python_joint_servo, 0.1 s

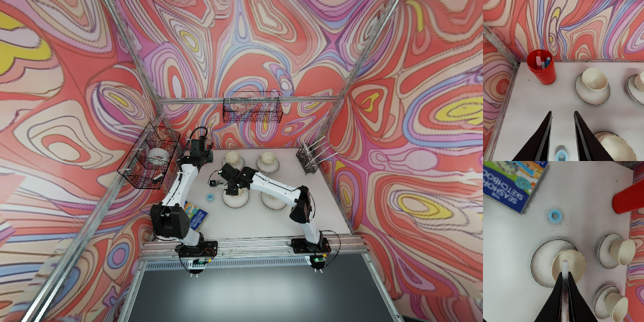R joints 61 123 123 -61 6 -32, 268 146 185, 32 37 -87, 94 -3 34, 7. L joints -7 88 85 -36 -5 -4, 448 272 265, 77 0 -64, 1 -100 1, 30. Camera -125 76 882, 64 -2 -76, -3 -100 0
right.servo_j([1.070, 2.144, 2.146, -1.073, 0.113, -0.566])
right.gripper.move(0.007)
left.servo_j([-0.118, 1.543, 1.480, -0.628, -0.089, -0.074])
left.gripper.move(0.030)

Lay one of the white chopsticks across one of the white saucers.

right.servo_j([1.163, 2.280, 2.209, -1.089, 0.190, -0.468])
right.gripper.move(0.000)
